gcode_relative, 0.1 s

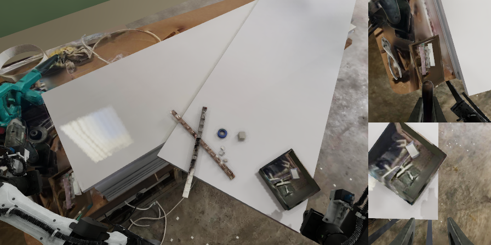R 307 -258 325, 53 -2 -85, -5 -100 -1, 42. L 47 552 303, 26 29 -92, 67 -74 -4, 12. Camera 97 52 970, 46 21 -86, 42 -91 0

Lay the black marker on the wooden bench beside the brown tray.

T1 G91 G1 X0.0 Y0.0 Z0.0 A0.0 B0.0 C0.0 S42.5
T2 G91 G1 X-5.9 Y6.8 Z-4.0 A-0.3 B-0.2 C0.8 S5.5
